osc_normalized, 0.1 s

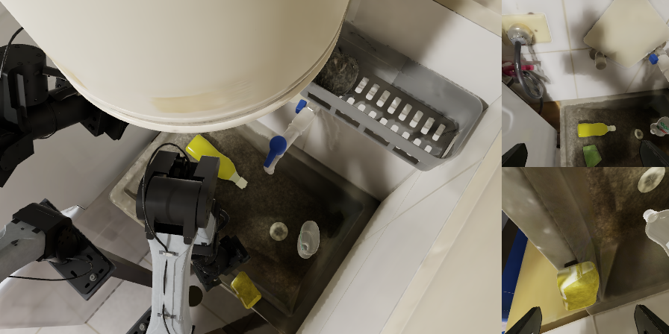R 192 -98 68, 11 -36 -93, 96 -21 20, 77. L 274 195 483, 83 -2 -55, -2 -100 -1, 92. Camera 143 -201 1124, 24 21 -95, 66 -75 0

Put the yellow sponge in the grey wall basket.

[-0.008, -0.013, -0.014, -0.006, 0.005, -0.003, -0.64, 0.000, 0.000, 0.000, 0.000, 0.000, 0.000, -1.00]
